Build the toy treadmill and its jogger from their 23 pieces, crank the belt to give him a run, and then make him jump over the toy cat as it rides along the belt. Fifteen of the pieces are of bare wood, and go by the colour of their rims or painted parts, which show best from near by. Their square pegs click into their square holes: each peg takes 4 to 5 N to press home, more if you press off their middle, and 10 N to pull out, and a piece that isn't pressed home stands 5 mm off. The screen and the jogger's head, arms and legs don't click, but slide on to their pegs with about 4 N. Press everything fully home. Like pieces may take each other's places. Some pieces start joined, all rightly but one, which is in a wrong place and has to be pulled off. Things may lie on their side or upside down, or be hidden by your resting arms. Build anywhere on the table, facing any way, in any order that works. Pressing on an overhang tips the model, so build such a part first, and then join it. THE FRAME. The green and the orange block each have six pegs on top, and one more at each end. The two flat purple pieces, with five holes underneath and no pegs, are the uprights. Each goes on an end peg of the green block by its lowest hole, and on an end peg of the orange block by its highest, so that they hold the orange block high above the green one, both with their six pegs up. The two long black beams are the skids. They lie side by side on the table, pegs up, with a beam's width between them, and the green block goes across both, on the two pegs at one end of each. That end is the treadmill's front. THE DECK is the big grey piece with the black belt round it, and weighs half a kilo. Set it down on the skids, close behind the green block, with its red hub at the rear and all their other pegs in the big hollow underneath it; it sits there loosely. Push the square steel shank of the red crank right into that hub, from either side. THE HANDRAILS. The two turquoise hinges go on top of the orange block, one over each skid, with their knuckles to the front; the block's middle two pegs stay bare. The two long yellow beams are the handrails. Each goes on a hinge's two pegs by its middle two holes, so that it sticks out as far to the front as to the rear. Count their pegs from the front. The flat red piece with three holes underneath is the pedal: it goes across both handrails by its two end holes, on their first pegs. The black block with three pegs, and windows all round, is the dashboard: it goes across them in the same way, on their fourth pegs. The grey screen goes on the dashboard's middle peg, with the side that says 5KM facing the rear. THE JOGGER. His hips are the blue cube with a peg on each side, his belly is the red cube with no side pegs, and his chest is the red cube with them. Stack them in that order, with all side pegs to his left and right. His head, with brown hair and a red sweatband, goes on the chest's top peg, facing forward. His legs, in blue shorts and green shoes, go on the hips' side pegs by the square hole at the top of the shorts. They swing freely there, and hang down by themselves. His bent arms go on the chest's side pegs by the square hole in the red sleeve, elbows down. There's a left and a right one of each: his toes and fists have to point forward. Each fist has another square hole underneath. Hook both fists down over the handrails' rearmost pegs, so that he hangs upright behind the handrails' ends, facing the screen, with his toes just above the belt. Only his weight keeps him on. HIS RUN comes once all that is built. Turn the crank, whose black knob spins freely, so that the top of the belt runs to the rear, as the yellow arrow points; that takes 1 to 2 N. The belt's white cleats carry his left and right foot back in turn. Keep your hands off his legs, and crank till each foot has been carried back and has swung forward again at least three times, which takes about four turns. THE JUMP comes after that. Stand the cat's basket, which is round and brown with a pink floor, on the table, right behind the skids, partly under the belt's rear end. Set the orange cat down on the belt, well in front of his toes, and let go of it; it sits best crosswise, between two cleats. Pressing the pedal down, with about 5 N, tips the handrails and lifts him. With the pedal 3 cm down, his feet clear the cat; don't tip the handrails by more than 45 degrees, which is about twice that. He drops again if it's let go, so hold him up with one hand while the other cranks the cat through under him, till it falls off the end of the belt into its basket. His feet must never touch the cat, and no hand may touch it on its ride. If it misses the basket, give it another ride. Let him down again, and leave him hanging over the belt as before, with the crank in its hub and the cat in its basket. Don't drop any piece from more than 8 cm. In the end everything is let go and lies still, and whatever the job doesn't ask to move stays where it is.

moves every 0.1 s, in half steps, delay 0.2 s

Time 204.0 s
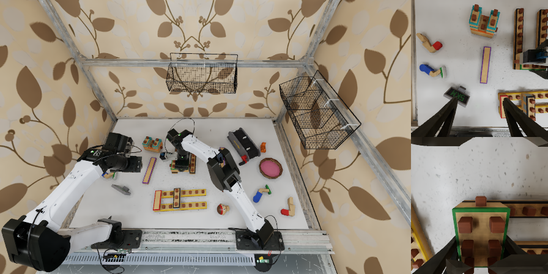C551 R463710362484599499502501600063 L412674344501591541600500499080

R549608452476500468490
R549608452476500468490
R549606452476500468490
R551606453476500468490
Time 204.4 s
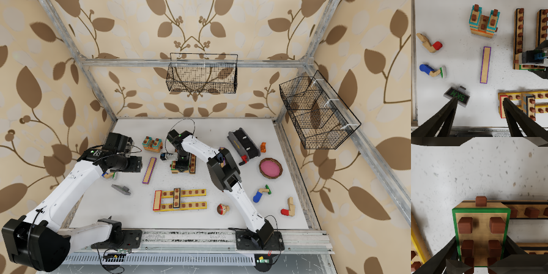C551 R464711362484599499501501600063 L412674344501591541600500499080

R550606454476500468490
R549606459480500469490
R549608466483500468490
R549608466483500468490
R549608466483500468490
R549608466483500468490
R549608466483500468490
R536578477487502476490
R525548486493502485490
R511520495497502493490
R498492503500502503490
R499494502
R499494502
R500496500
R500496500
R498496499
R498496499
R500496500
R500496500
R500496500
R498496499
R498496499
R500496500
R500496500
R500496500
R498496499
R498494499
R500496500
R500496500
R500496500
R500496500
R500496500
R498496499
R498496499
R500496500
R500496500
R498496499
R500496500
R498470499
R498444499
R512430501
R523428502
R548438495
R565430492
R549454493507496505490
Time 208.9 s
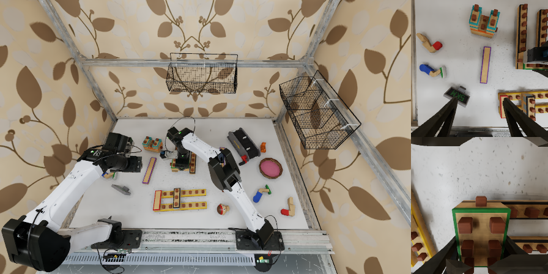C551 R465707363486599498502502600063 L412674344501591541600500499080

R520478502510496510490
R495486507512494511490
R484482508510494510490
R500500500500500500490
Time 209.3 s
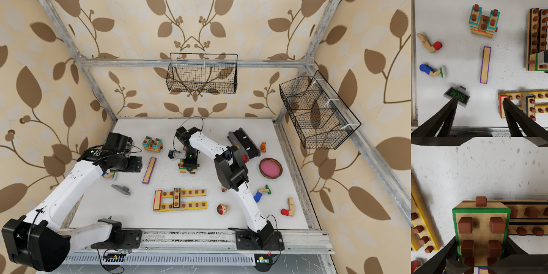C551 R476708361489599495504505600063 L412674344501591541600500499080

R500500500
hold
hold
R499498494
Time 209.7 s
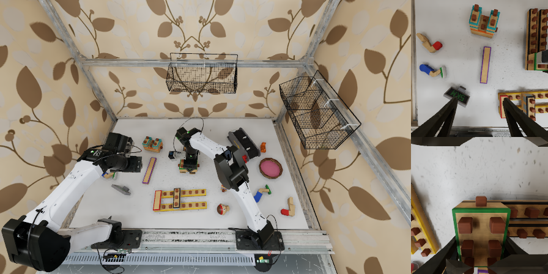C551 R475708361488599496504505600063 L412674344501591541600500499080

R499496494
R501492496
R502488497
R501486496
R501482496
R500478497
R494480501503498502490
R489482505505498503490
R485484504507496505490
